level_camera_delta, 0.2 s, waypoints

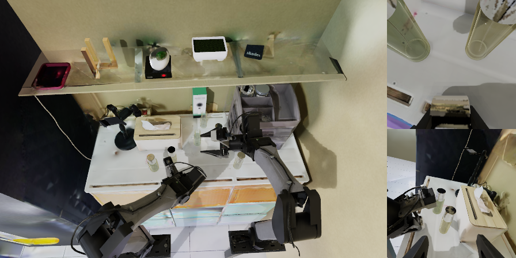R 40 705 395, -98 21 7, 1 -26 97, 58. L -89 881 323, -27 77 58, 92 3 40, 37. Camera 903, 0 84 55, 100 0 0

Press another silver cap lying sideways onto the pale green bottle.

R500500500 L505485491497501497463
